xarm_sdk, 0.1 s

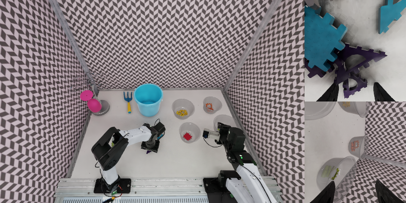R 276 -319 157, 87 -8 -48, 48 -3 87, 64. L 204 93 16, -1 -1 -100, -28 -96 1, 55. Camera -103 74 892, 63 1 -78, 0 -100 -1
right.set_servo_cartesian([275.6, -319.0, 156.6, 119.0, 0.8, 85.5])
right.set_gripper_position(581)
left.set_servo_cartesian([204.2, 93.1, 15.8, 179.6, 0.3, -16.3])
left.set_gripper_position(506)

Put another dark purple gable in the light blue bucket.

right.set_servo_cartesian([275.1, -320.2, 158.7, 118.3, 0.7, 85.2])
right.set_gripper_position(582)
left.set_servo_cartesian([205.1, 94.3, 12.1, 180.1, 0.5, -16.3])
left.set_gripper_position(497)
